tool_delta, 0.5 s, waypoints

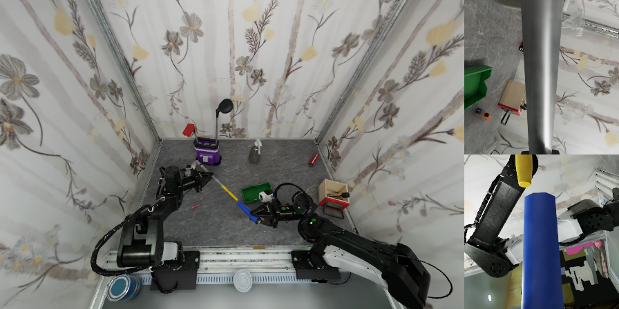R 89 653 230, -100 2 -6, 4 96 -27, 24. L -94 703 440, 86 17 48, 3 -96 28, 11. Camera 897, 1 78 63, 100 -1 0

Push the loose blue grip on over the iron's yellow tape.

R504491503501501499476 L500500500500500500489
